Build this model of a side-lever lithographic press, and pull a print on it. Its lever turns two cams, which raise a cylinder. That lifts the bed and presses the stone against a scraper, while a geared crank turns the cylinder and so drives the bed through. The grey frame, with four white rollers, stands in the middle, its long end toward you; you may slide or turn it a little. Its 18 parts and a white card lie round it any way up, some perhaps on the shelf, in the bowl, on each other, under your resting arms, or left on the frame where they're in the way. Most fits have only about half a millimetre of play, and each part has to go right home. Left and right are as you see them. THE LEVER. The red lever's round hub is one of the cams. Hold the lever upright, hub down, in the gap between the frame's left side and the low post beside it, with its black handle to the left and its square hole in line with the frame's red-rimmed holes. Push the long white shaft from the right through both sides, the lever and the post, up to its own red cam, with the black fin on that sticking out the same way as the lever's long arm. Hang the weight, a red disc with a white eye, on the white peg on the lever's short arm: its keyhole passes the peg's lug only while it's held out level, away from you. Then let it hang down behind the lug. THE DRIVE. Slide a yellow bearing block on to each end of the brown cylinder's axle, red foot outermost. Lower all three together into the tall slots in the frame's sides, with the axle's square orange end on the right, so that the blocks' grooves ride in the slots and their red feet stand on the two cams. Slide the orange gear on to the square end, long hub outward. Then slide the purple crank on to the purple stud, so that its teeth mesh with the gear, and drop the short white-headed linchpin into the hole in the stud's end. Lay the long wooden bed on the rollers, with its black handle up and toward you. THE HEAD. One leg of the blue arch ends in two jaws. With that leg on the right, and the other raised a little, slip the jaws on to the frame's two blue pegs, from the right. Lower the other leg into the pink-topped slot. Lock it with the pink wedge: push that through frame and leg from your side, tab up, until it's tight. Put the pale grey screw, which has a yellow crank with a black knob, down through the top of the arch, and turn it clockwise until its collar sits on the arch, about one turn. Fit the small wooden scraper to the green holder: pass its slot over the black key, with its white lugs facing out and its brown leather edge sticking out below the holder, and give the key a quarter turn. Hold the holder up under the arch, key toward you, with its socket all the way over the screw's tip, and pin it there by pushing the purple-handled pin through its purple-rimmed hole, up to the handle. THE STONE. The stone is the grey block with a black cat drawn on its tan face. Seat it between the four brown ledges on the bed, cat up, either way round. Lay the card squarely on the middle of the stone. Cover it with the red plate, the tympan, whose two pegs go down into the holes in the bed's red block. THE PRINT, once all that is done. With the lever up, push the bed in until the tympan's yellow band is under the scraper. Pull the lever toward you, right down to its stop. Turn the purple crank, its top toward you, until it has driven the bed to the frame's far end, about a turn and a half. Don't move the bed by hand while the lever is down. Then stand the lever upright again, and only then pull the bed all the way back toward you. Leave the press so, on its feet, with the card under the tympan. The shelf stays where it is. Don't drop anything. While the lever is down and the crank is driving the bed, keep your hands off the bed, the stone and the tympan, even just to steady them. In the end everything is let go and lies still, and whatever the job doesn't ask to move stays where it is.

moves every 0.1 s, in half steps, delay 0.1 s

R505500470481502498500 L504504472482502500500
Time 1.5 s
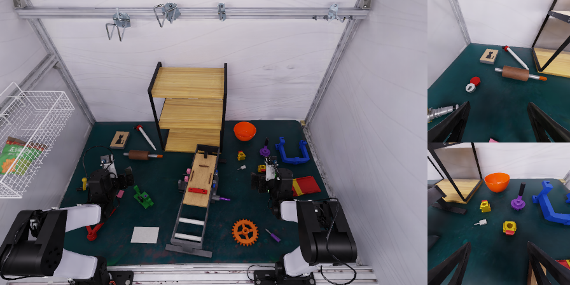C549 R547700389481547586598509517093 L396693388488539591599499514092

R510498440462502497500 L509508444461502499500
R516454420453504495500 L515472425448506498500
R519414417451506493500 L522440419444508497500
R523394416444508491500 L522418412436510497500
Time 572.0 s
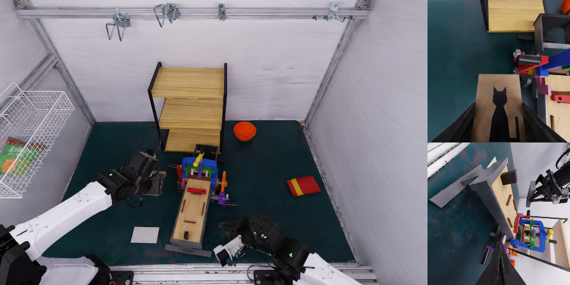C549 R500689328426546549472413540000 L446680359508582557599499488068

L580466438522486497490
L591468458525488492490
L601476468526490490490
L598494479524492490490
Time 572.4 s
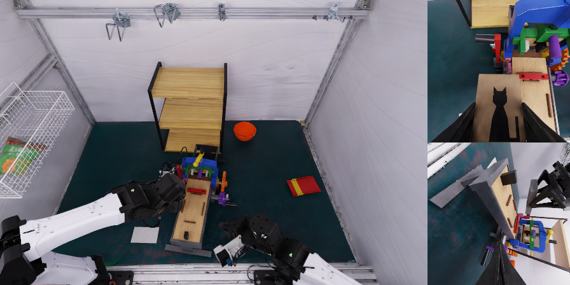C549 R500689328426546549472413540000 L462679349510579561599499484068

L598504487526494488490
L576508498523494486490
L558508503520496487490
L527502510516494490490
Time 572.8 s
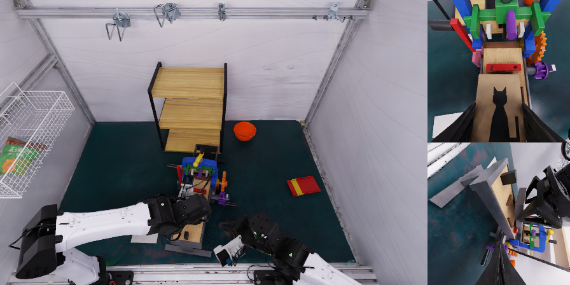C549 R500689328426546549472413540000 L476686345513576564598500481068

L507504511513494495490
L494498510512494497490
L489496507512496497490
L489494507510496500490
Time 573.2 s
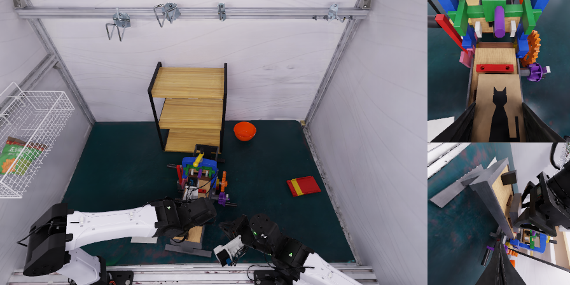C549 R500689328426546549472413540000 L478687346514574566598497482068

L489494505508496500490
L488494503506496501490
L488494503508496500490
L488494503506498501490
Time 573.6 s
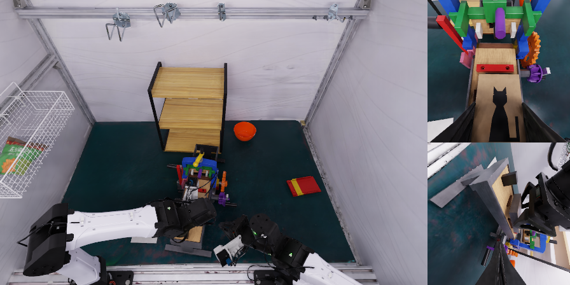C549 R500689328426546549472413540000 L478687346514572568598497483068

L488494503
L488494501
L490494500
L494494501
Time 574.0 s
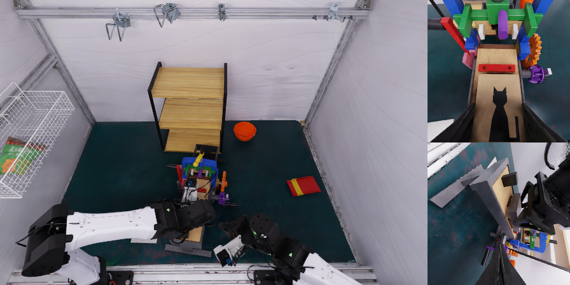C549 R500689328426546549472413540000 L477687346513572568599498483068

L498494500
L500494500
L502494500
L502496501
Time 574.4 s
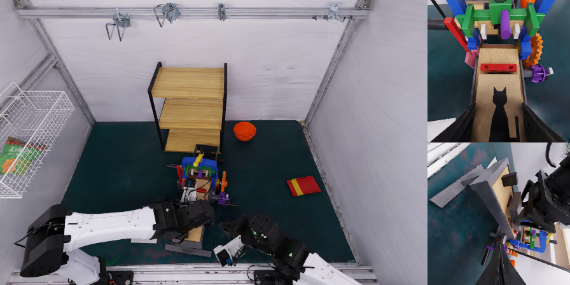C549 R500689328426546549472413540000 L477687346513572568599498483068

L502496501
L502496501
L504498501
L504498501
L504496501
L502498501
L502498501
L501500506
L503502512
L503504512500498500490
L502504510
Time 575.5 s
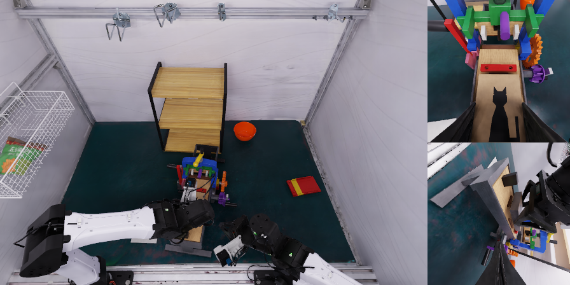C549 R500689328426547548471413540000 L476686346513572569599499483068

L503504505
L503504505
L503504505
L503504505
L505504505
L505504503
